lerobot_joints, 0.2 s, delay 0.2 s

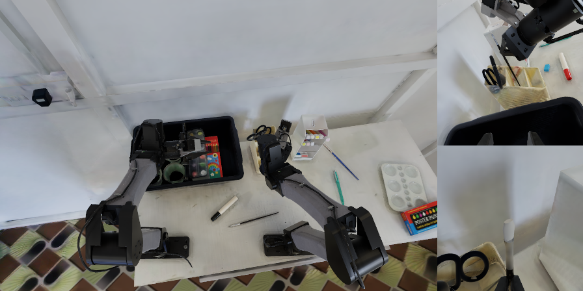R joints 22 70 33 7 41 24, 350 -200 165, 85 -36 -39, -41 -91 -5, 4. L joints -3 77 45 -8 73 63, 287 57 214, 17 -96 -21, -92 -8 -39, 29. Camera -89 15 900, 49 0 -87, -2 -100 -2
{"right_j1.pos": 22.2, "right_j2.pos": 70.0, "right_j3.pos": 33.3, "right_j4.pos": 6.6, "right_j5.pos": 41.1, "right_j6.pos": 24.2, "right_grip.pos": 5, "left_j1.pos": -3.4, "left_j2.pos": 77.3, "left_j3.pos": 45.4, "left_j4.pos": -8.3, "left_j5.pos": 72.6, "left_j6.pos": 63.0, "left_grip.pos": 32}

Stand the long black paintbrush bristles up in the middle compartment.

{"right_j1.pos": 21.7, "right_j2.pos": 71.5, "right_j3.pos": 32.2, "right_j4.pos": 7.3, "right_j5.pos": 39.9, "right_j6.pos": 24.2, "right_grip.pos": 0, "left_j1.pos": -3.4, "left_j2.pos": 77.3, "left_j3.pos": 45.4, "left_j4.pos": -8.3, "left_j5.pos": 72.6, "left_j6.pos": 63.0, "left_grip.pos": 32}
